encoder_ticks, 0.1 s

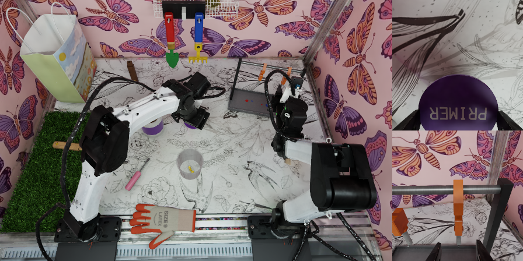R joints -1 90 30 52 11 1, 431 -350 182, 97 -21 -13, -21 -98 0, 34. L joints -43 129 107 -52 -2 -12, 374 -29 70, 23 -16 -96, -50 -86 3, 76. Camera -93 -21 849, 47 -2 -88, -2 -100 2
2034,3072,2393,2643,2170,2056,34,1561,3514,3265,1453,2025,1913,76

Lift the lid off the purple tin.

2034,3072,2393,2643,2170,2056,35,1560,3547,3240,1493,2023,1913,35
